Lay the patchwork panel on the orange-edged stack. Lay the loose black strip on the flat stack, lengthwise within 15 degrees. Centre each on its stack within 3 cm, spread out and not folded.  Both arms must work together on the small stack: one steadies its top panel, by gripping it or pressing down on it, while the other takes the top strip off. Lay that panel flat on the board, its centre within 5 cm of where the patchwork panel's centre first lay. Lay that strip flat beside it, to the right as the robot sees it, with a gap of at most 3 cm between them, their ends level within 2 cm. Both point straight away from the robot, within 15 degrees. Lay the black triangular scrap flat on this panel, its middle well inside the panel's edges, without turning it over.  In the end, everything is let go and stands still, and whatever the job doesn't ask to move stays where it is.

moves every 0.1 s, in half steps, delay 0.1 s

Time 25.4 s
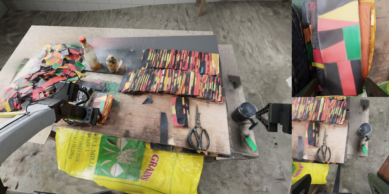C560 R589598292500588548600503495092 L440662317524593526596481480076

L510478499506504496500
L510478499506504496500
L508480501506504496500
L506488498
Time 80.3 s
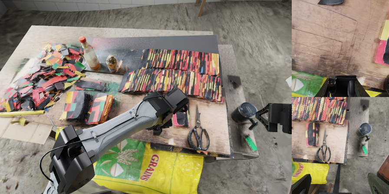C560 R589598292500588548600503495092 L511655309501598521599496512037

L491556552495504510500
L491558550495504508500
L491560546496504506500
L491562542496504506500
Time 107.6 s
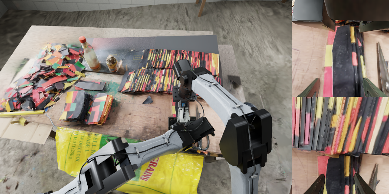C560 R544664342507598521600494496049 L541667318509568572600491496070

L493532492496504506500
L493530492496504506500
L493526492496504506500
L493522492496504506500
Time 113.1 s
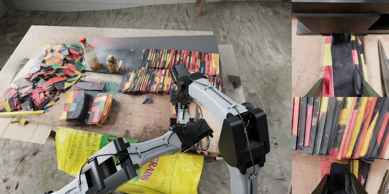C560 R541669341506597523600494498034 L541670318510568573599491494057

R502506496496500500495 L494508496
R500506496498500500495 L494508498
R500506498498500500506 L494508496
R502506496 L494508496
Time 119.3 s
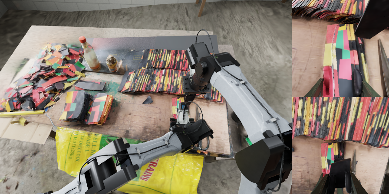C560 R553636337506595529600496494034 L541670317510568573600492494057

R598464466501498508500 L498510498
R572476469499496508500 L500510498
R552478473502494506500 L500508498
R525478480504492504500 L500502500
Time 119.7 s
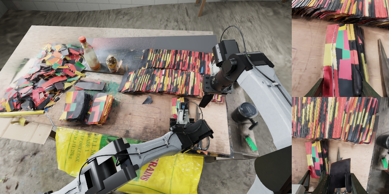C560 R567634334504596528600498491034 L541670317510568573600492494057

R513476483504492504500 L500496500496500498500
R507474486506494502500 L502488500
R509474487506496502500 L504482500
R511474487 L502470502
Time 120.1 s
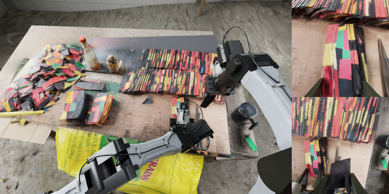C560 R567634334502596528600499493034 L541670317509568573600493494057

R511474487 L504460504
R509476491 L508452507
R504488494 L509444511500500494500
R502500496 L511444513503500492500
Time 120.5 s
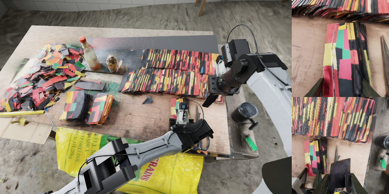C560 R569630333501595531600500494034 L539669316507571570600497493057

R500506498 L515446515505498490500
R500504500 L515446517507498488500
L517446517507498486500
L515448517507498488500
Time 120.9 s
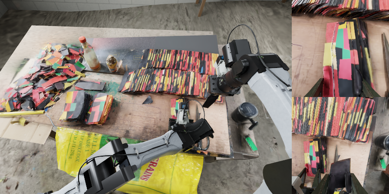C560 R569630332501595530600500495034 L539669315507572569600498493057

L515448517507498488500
L513450517507498488500
L513452519509496489500
L509456517509496491500
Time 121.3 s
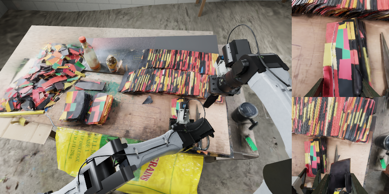C560 R569630332501595530600500495034 L540668315508573568600497492057

L507460514509496491500
L501470510506496494500
L501480508506496496500
L500490506
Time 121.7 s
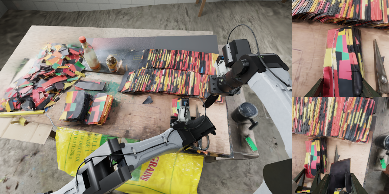C560 R569630332501595530600500495034 L541664317510571570599493493057

L498498502
hold
hold
hold
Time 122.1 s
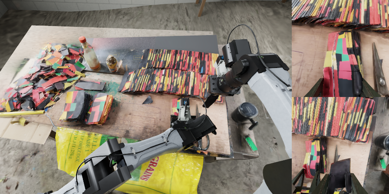C560 R569630332501595530600500495034 L541663317509570571600493493057

hold
hold
L498484500
L498466500
L498438502
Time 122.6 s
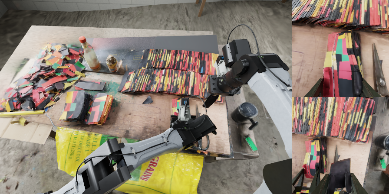C560 R569630332501595530600500495034 L540662317508570571600495494057

L502414506
L497402510
L491402513
L473410516
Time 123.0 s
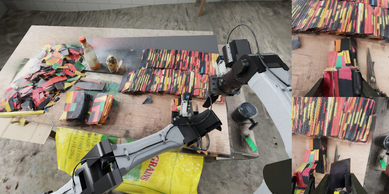C560 R569630332501595530600500495034 L540648318509570571600493494057

L461418518
L445428520
L437438520496506504500
L418468523493506508500
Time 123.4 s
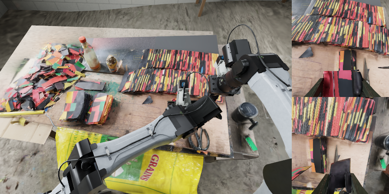C560 R569630332501595530600500495034 L532631322510567574599489497057

L410496528491508511500
L403524536491508515500
L399536540489510515500
L397542539489512515500
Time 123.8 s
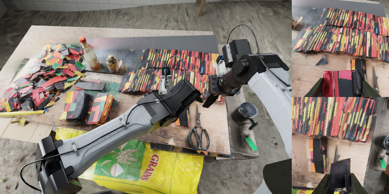C560 R569630332501595530600500495034 L515627330507567574600490499057

L399544538489514515500
L401542536491514515500
L403544536489514515500
L414554535489514513500
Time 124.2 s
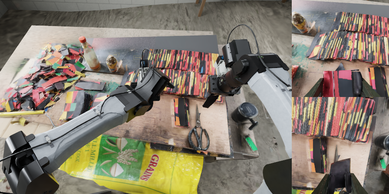C560 R569630332501595530600500495034 L497629339504567574600494500057

L424564533489514511500
L442582526487516511500
L459594521487516511500
L475590512487516509500
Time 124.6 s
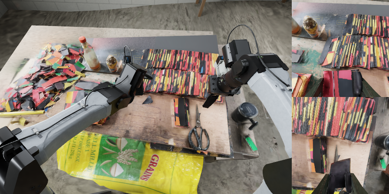C560 R569631332501595530600500495034 L484634347503566575600495500057

L486588507486514507500
L494578498484514507500
L501572492484512507500
L505570488483510509500
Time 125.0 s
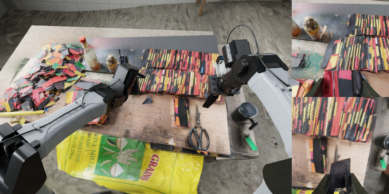C560 R569631332501595530600500495034 L481637349505565575600495497057

L507566488486510507500
L507564490486510507500
L507566488486508507500
L505558490486506507500
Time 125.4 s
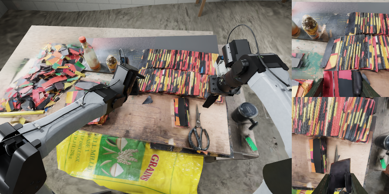C560 R569631332501595530600500495034 L481640349506567574600496495057

L503542492490504505500
L502518496496504502500
L500504498
hold
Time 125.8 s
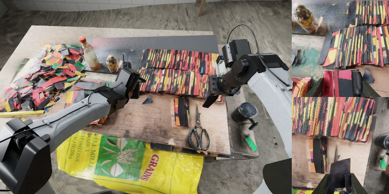C560 R569631332501595530600500495034 L482645348506571571600498493057

L500496502
L498496502
L500496502
L498496502
L498496502
L498496502
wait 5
L499502480
L499508460
L496512432
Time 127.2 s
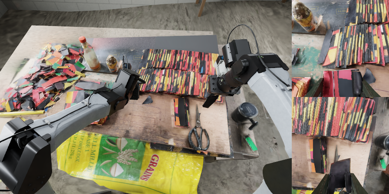C560 R569631332501595530600500495034 L480648346505571571600499493057

L500510412
L506514406
L506510410504496496500
L503516416506494496500
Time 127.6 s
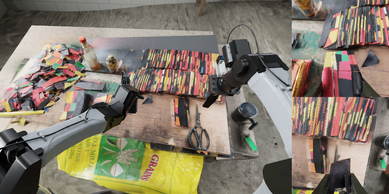C560 R569631332501595530600500495034 L480654331506573569600500491057

L501524418506494496500
L499534420506494496500
L499538424506494496500
L498538436506492496500
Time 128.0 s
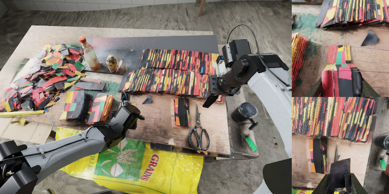C560 R569631332501595530600500495034 L479662318506571570600500491057

L500544442502494498500
L499536458502494498500
L500526470502494498500
L499520480502494500500
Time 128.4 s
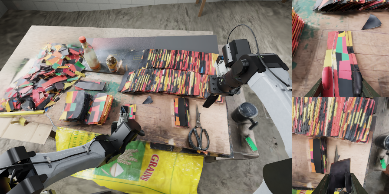C560 R569631332501595530600500495034 L479668310507571570600498492057

L501518484
L501512490
L501510492
L500504494502496500515
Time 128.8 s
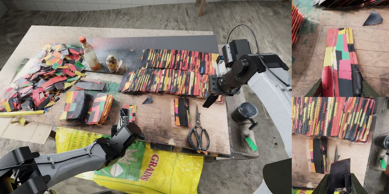C560 R569631332501595530600500495034 L479669309507571570600498493057

L502504494502496502515
L502502494502498502509
L502500494
L502500496
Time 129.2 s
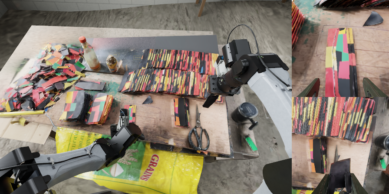C560 R569631332501595530600500495034 L479669309506570571600498493071

L502500496
L502500496
L502500496
L502500496
L502500496
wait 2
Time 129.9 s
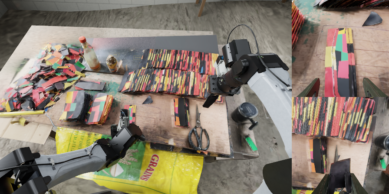C560 R569631332501595530600500495034 L479669308506570571600498493071

hold
hold
hold
hold
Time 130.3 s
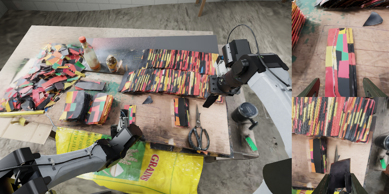C560 R569631332501595530600500495034 L479669308505570571600499494071

L504492502500500498500
L506480502502500494500
L510458507507500490500
L515438511511500485500
L517412515509502485495
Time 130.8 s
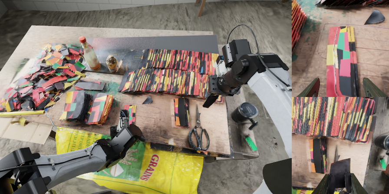C560 R569631332501595530600500495034 L479668308505570571600499494071

L517398517505506488495
L541410549495516492492
L565428578484528493492
L583460610470540498492
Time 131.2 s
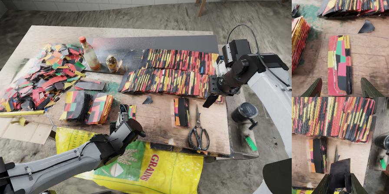C560 R569631332501595530600500495034 L482656313508572569600497491061

L595496618457550507500
L604512621453558511500
L610508623455562509500
L599514609466556504500
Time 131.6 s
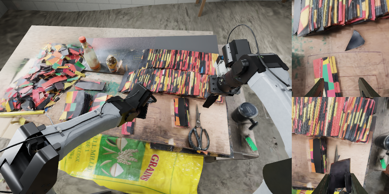C560 R569631332501595530600500495034 L494659332508590542596505471057

L586524596476548500500
L556534558486534497500
L536536536494524494500
L515518517497514492500
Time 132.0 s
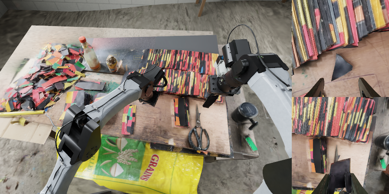C560 R569631332501595530600500495034 L504667342510595530589504455057

L509498517501510492500
L507486518503506490500
L507486518503504490500
L507486518503504490500
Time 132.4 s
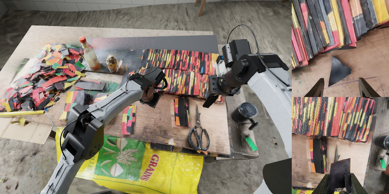C560 R569631332501595530600500495034 L504669342511595528588504453057

L505486518503504490500
L503488516503502492500
L503492508
L506494504
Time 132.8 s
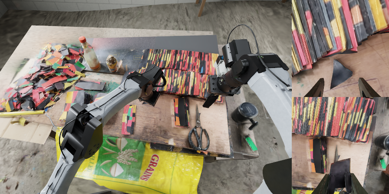C560 R569631332501595530600500495034 L504667344514595529588501452057

L506496500
hold
hold
hold
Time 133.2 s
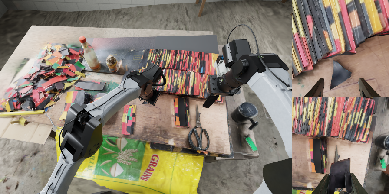C560 R569631332501595530600500495034 L505667344515594529587501451057

L500506498500506502500
L500508498500512502500
L498514496498520502500
L496518494498526502500
L493532492498522502500
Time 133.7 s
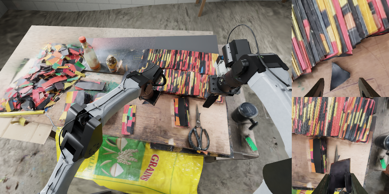C560 R569631332501595530600500495034 L506666345519594530583501445057

L487546489496516504500
L483550483492510505500
L487542485494506504500
L487536487494502504500
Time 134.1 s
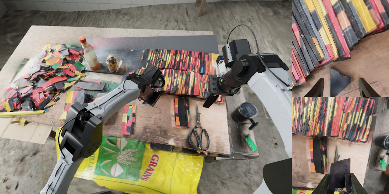C560 R569631332501595530600500495034 L507670346522593530579501439057

L483532485492500505500
L485526487492500505500
L485526487494500506500
L485526487494500506500
L485524487492500505500
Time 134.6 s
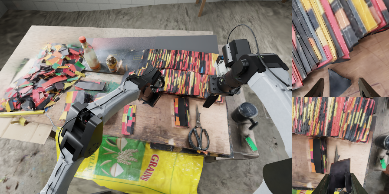C560 R569631332501595530600500495034 L506672345521593529579501439057

L487520489494500504500
L491514491
L494510494
L496508494
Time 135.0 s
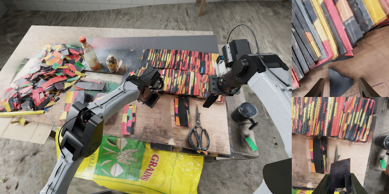C560 R569631332501595530600500495034 L505673344521594527579500439057

L496508496
L496508496
L496508496
L496508496498500502495
L496508496498500502495
L496508496498500502494
L496508496498498502494
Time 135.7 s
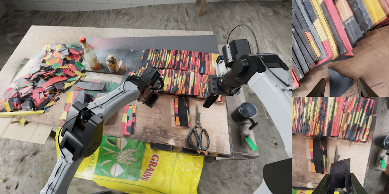C560 R569631332501595530600500495034 L505673344521594527579500438051

L496508496498498502494
L496508496498498502494
L496508496498498502494
L496508496498498502494
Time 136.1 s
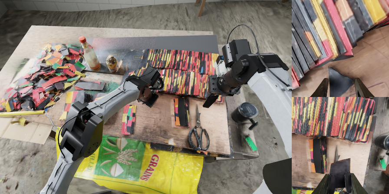C560 R569631332501595530600500495034 L505673344521594527579500438043

L496508498498498502494
L496508498498498502494
L498508498498498502494
L498506498498498502495
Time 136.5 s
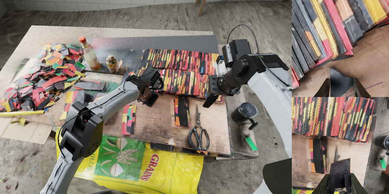C560 R569631332501595530600500495034 L505673344520594527579500438038

L498508498498498502495
L498508498498498502507
L498508498
L498508498
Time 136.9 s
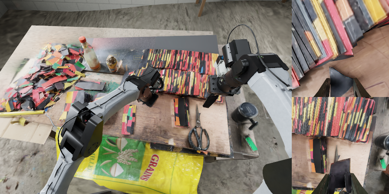C560 R569631332501595530600500495034 L505673344520594527579500438038

L498508498
L498508498
L498508498
L498508498
L498508498
L498508498
L498508498
L498508498
L498508498
L498500498500500502500
L498494498500498500500
L500486498
L500480498502498498500
L502480498
L500482498
L502480498
L502482500
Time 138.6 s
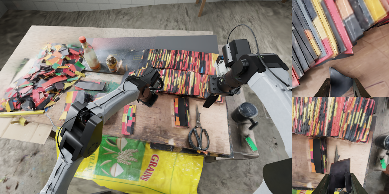C560 R569631332501595530600500495034 L505673344520594527579500438038

L502480500
L502480500
L502482500
L502482500
L504482502
L504482502
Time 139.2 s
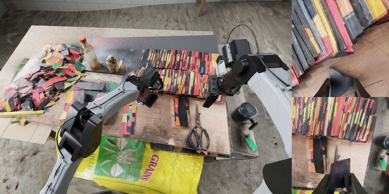C560 R569631332501595530600500495034 L505673343520594526579500438038

L504482504
L504482504
L506484504
L506484504
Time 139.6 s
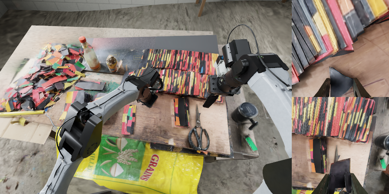C560 R569631332501595530600500495034 L504673343520595526579500439038

L506484506
L506486506
L504490504
L504494504
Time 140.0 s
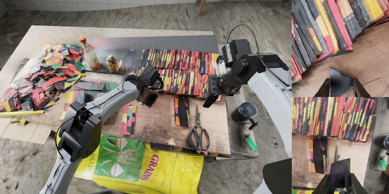C560 R569631332501595530600500495034 L505672343520594527579500439038

L504496504
L504496504
L502496504
L502496504
L502496504
L504496504
L504496502
L500484496
L495470490500502500500
L487454479500500502500
L478450467496498504500
L459464449496488504500
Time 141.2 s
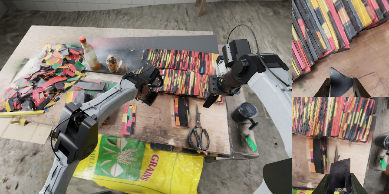C560 R569631332501595530600500495034 L504663343522593529579500439038

L444484436494478506500
L427504427492466505500
L419512427494458506500
L415518424494454506500
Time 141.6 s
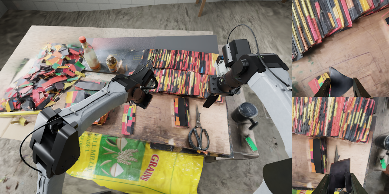C560 R569631332501595530600500495034 L495658332519594530586499450038

L413518426496452506500
L424530439496456506500
L435544450496462506500
L454556467495474508500
